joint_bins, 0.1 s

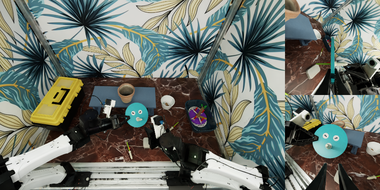R joints 68 37 38 -25 32 22, 179 -104 254, 77 52 -37, 51 -85 -14, 27. L joints -44 62 39 12 20 -53, 233 4 258, 42 -88 -20, -40 -38 83, 6. Camera -115 -56 882, 62 -2 -78, -1 -100 2

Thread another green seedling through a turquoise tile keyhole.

138 137 125 130 137 138 85 130 129 132 122 131 138 0
